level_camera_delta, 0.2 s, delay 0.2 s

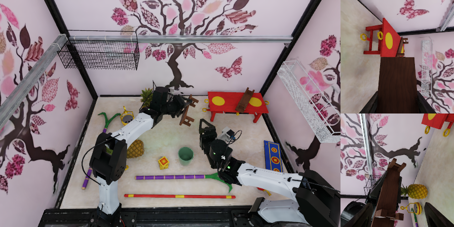R 150 643 451, -18 7 98, 15 99 -5, 74. L 90 640 582, 82 32 47, 35 -94 4, 48. Camera 880, 0 77 63, 100 0 0

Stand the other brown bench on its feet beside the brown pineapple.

R545507533483514458501 L521545499493491530489
